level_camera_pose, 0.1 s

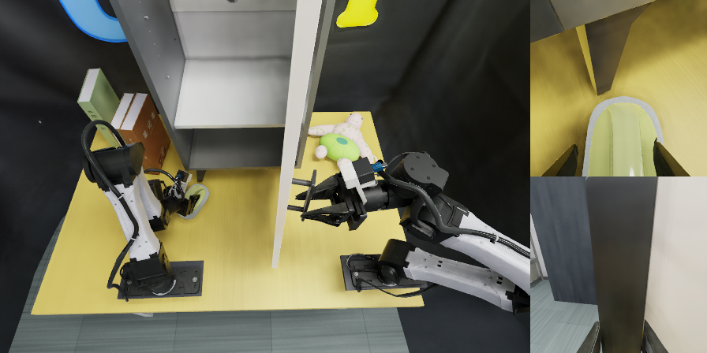R 74 469 219, -98 -6 -17, -17 0 99, 30. L -264 911 471, 35 62 70, 89 1 -45, 59. Camera 963, 0 86 51, 100 0 0
R519617305402494483483500599030 L434728368535562570589501455059

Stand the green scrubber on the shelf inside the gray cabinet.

R519616305401493485485501599000 L434728367535563570589499455058
